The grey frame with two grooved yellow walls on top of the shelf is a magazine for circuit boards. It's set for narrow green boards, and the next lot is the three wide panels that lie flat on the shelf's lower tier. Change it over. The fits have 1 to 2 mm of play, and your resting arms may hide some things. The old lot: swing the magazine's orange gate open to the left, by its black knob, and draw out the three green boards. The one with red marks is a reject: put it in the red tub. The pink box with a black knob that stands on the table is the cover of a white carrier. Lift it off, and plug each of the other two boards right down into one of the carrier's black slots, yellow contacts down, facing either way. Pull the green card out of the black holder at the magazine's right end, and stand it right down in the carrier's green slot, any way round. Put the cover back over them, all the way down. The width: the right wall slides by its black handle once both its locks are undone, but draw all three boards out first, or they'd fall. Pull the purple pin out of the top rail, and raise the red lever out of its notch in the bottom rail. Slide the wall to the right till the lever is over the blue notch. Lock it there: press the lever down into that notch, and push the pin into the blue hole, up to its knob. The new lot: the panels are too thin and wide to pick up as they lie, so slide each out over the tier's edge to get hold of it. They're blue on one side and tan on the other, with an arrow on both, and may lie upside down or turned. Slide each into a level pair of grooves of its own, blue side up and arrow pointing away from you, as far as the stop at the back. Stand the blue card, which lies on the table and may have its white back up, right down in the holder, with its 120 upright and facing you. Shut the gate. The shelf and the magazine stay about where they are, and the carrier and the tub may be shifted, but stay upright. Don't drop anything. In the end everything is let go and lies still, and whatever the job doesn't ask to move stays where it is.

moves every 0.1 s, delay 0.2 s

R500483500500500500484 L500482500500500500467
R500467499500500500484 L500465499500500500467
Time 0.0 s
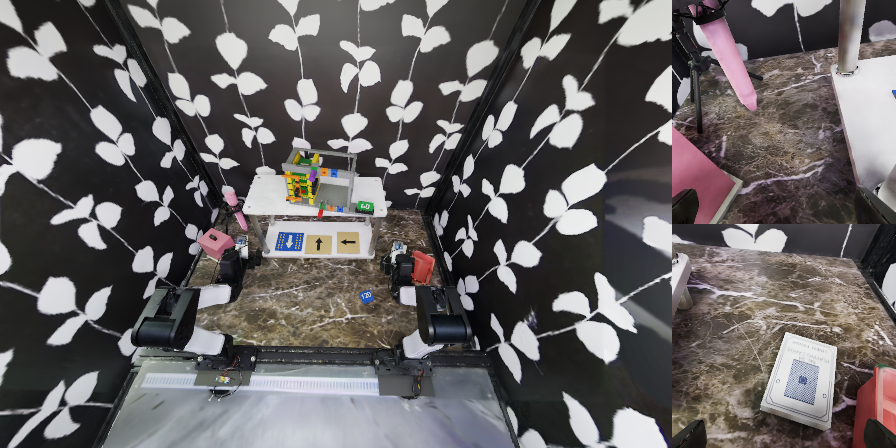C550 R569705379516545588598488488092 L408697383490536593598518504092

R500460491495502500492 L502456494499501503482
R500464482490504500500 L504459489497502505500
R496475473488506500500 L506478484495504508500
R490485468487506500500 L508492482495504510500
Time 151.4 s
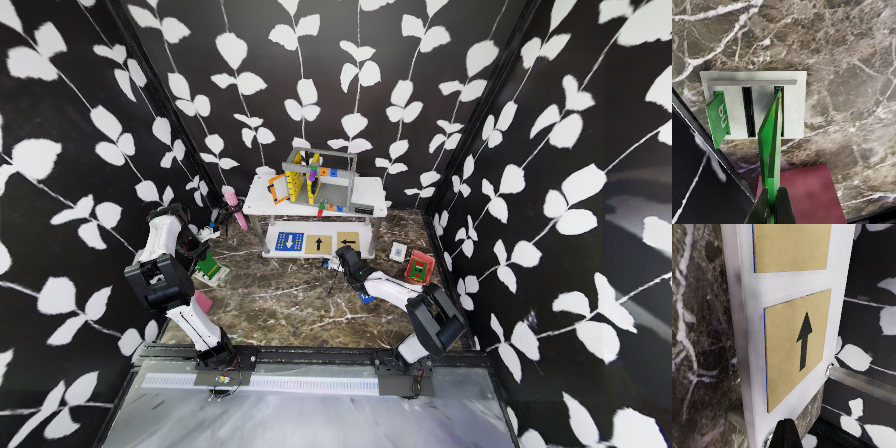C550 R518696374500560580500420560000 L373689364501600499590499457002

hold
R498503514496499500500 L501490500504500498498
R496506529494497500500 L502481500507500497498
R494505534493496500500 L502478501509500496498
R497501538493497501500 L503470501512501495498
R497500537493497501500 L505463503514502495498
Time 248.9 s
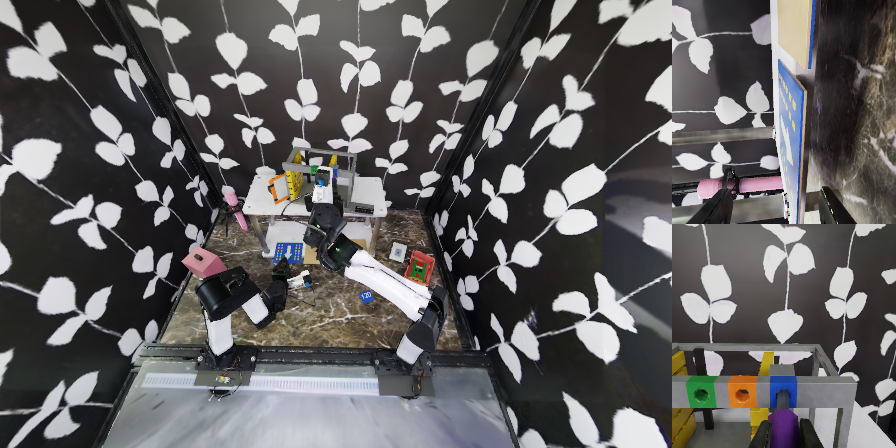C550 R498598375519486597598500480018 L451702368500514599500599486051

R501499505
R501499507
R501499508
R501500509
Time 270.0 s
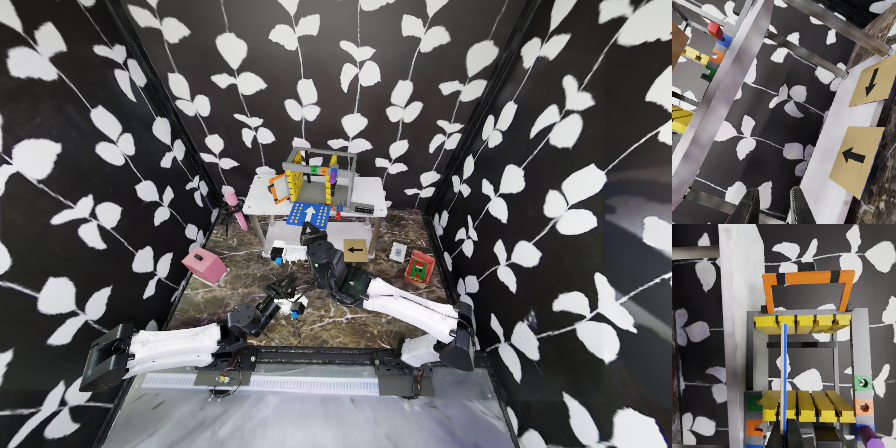C550 R479621354467506594503400507003 L470666335554496584538590479018

R488486501506502501498 L506513523506493505500
R490487507505502501498 L506515521505494505500
R491489513505501501498 L506515520504495505500
R494489512504500501498 L505504515504497501500
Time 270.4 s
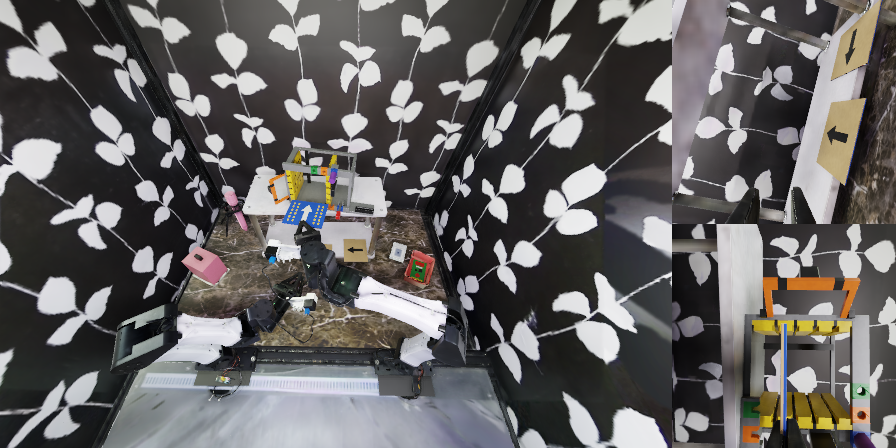C550 R476621356471504596500400504003 L473680342548505588523595482018

R496488508504499502498 L507505516503497502500
R497486503504498503498 L509508517502497503500
R497485500504498503498 L510508515502498503500
R497486500503498503498 L511512518503497504500
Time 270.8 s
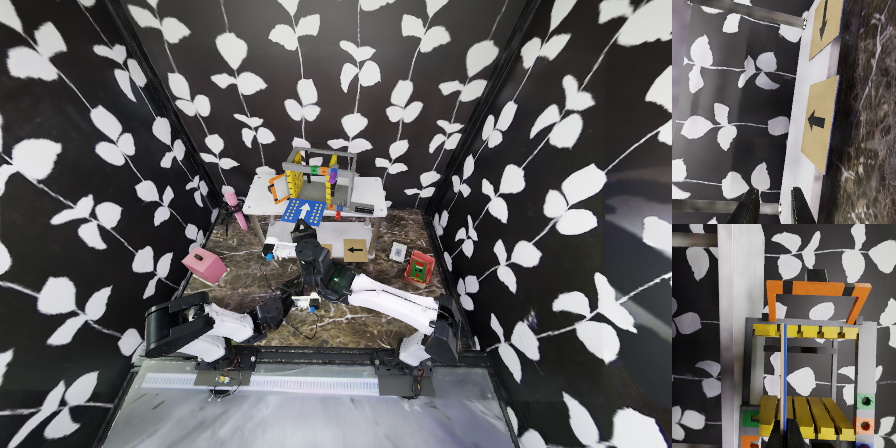C550 R475622359473503596498400503003 L474689346544511589513598482018

R497487500503498503498 L512508521505497502500
R497489500503498503498 L513508524506497502500
R497494500502498502498 L511503521507497501500
R498498500 L509495516507499498500
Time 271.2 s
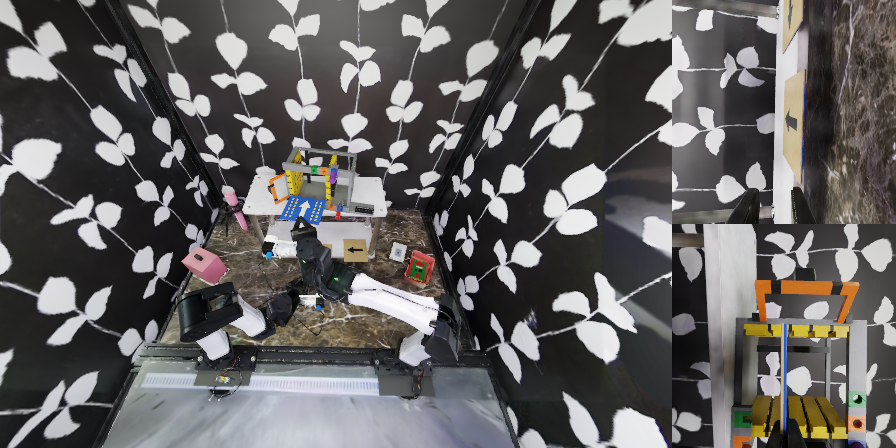C550 R475620359473501596500400501003 L477698351540517590502598481018

L508492514506499497532
L507492514504499496532
L507494514503499496517
L506496513502499497500
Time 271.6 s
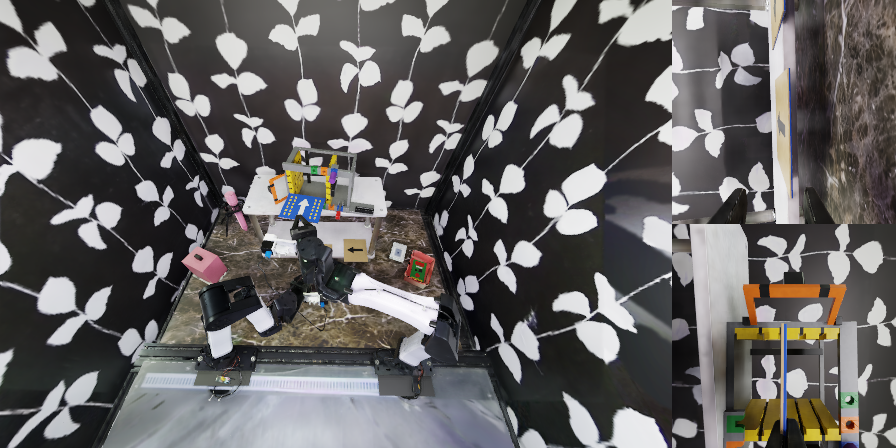C550 R474618359471499596501400499003 L478701355537515591498599484042

L506498512501500497500
L507498511
L507500511501501498500
L506501509
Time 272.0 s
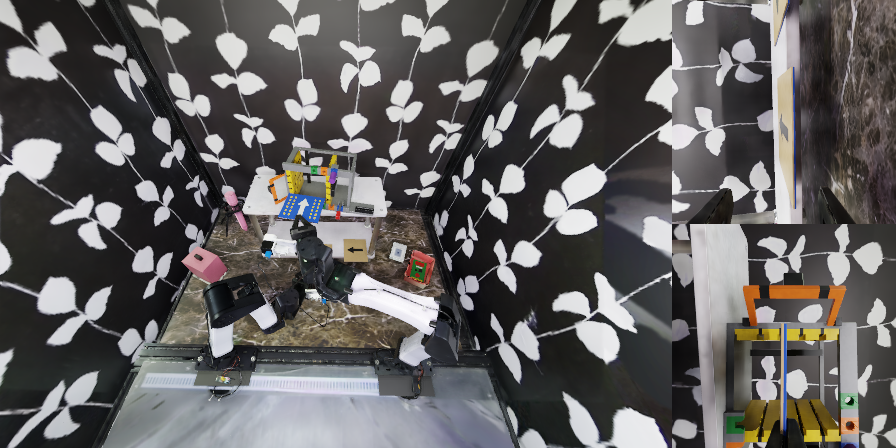C550 R474618359471499596501400499003 L479702358536515592498599485050

L505500506
L505497505
L505496504501500497500
L505495504501500497500
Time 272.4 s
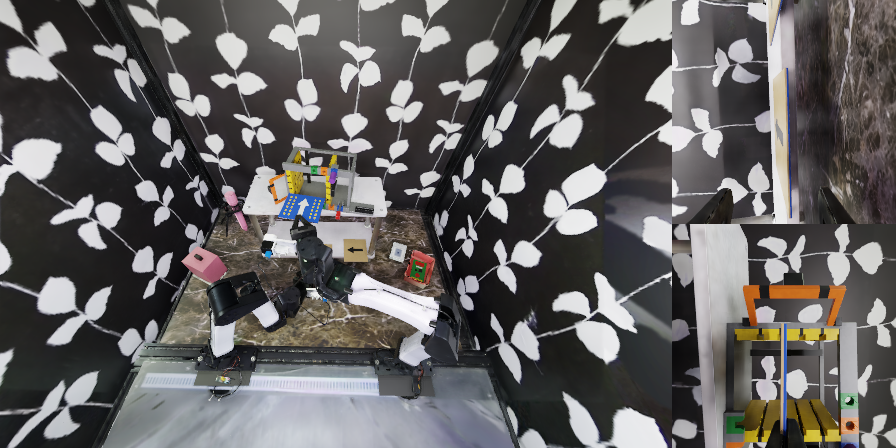C550 R474618359471499596501400499003 L480703360536515592497599485050

L504496504501500497500
L503498503
L501499502
L501498501
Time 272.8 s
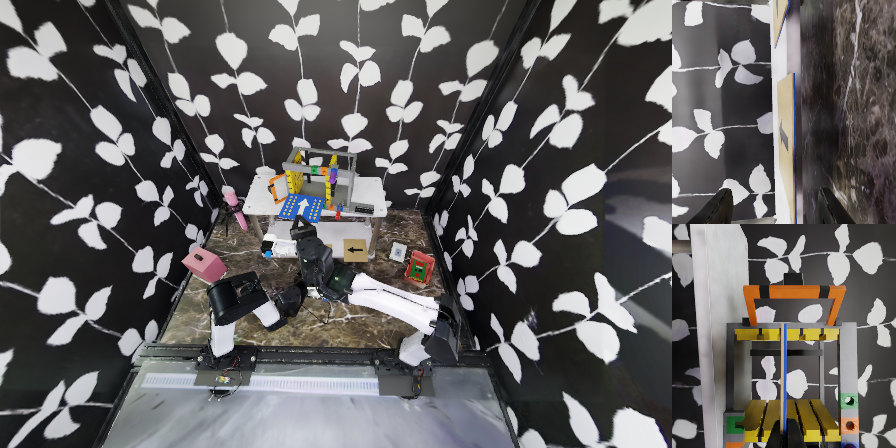C550 R474618359471499596501400499003 L481702361536515592498599485050

L501496501
L501497500
L501498500
hold
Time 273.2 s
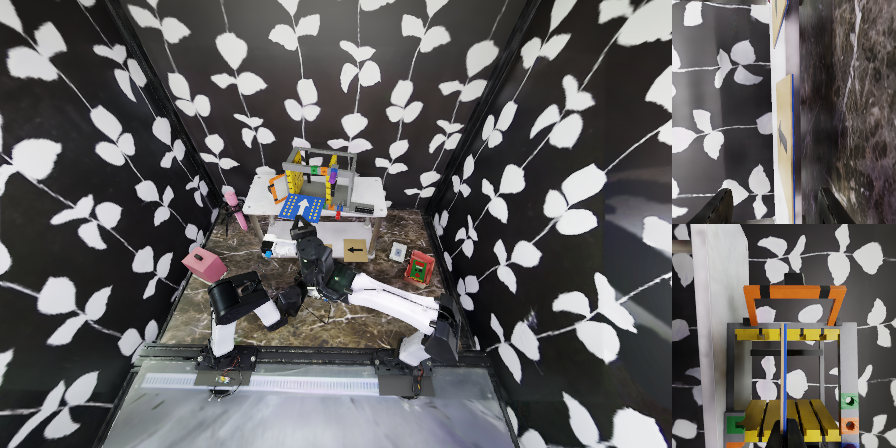C550 R474618359471499596501400499003 L481702361536514592498599485050

hold
hold
hold
R501500506 L501501504
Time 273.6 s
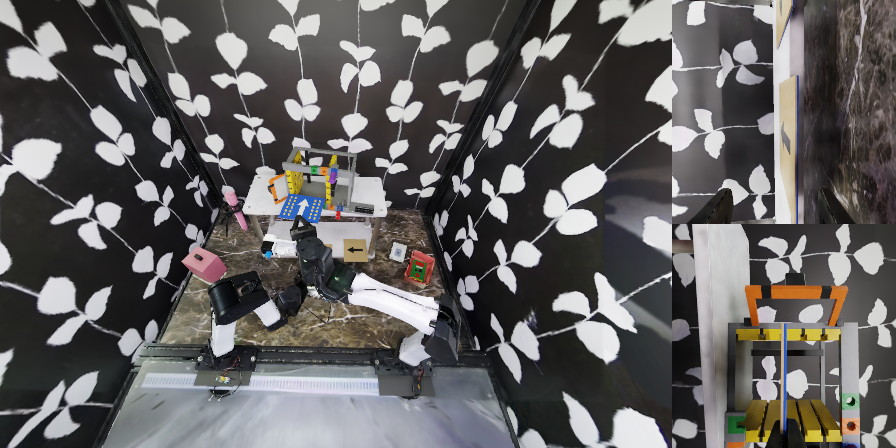C550 R474619359471499596501400499003 L481702361536514592500599486050

R503500510 L502501507
R502500510 L502501507
R500500509 L502502506
R497500507 L502504505
R498500508 L502505506
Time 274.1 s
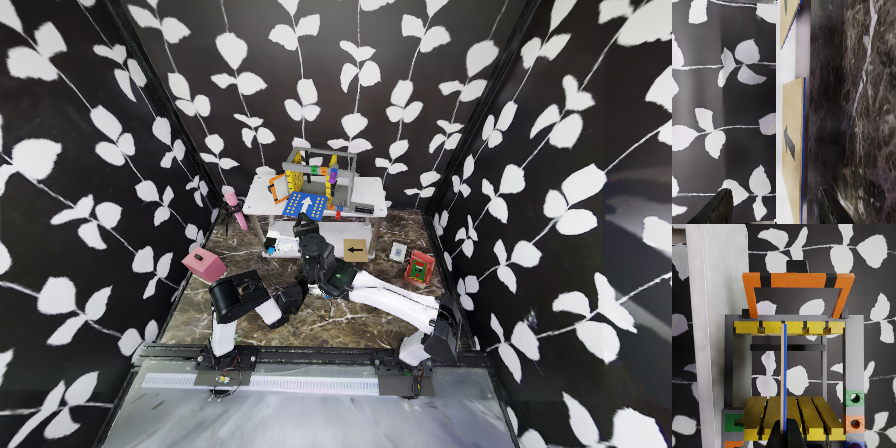C550 R476619362473499596501400499003 L482701363536513592501599486050

R498498506 L501505505
R497497503 L501505506499501502500
R496496501 L502505506499502503500
R496496500 L502505507499501503500
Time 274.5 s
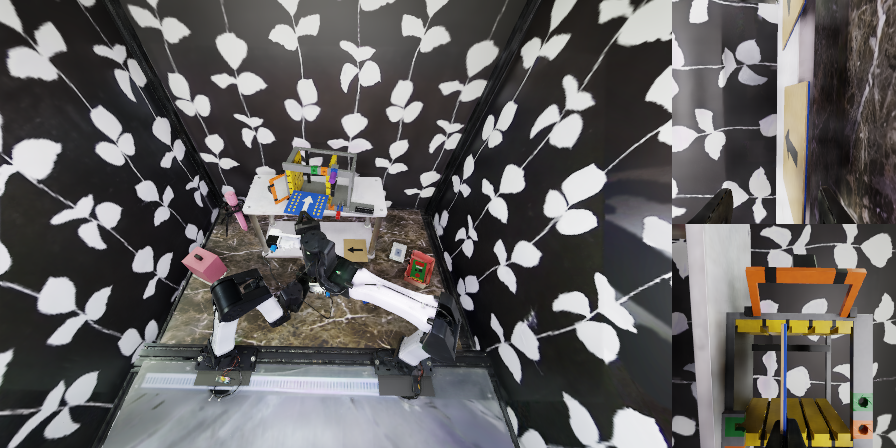C550 R477620364473500596500400500003 L482701365536512592502599486050

R497496500 L501505504499501503500
R497495500 L501507501499501504500
R498495500 L500508500498501504500
R498495500 L499507500498501504500
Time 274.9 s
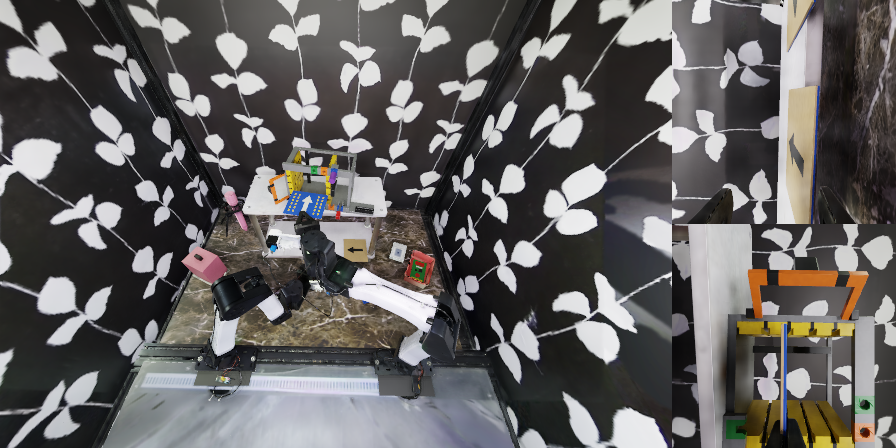C550 R476620364472500596499400500003 L483701367537511592503599487050

R499494500 L499506500499501504500
R500495500 L499506500499500504500
R500497500 L499505499499500503500
L499504499499500503500
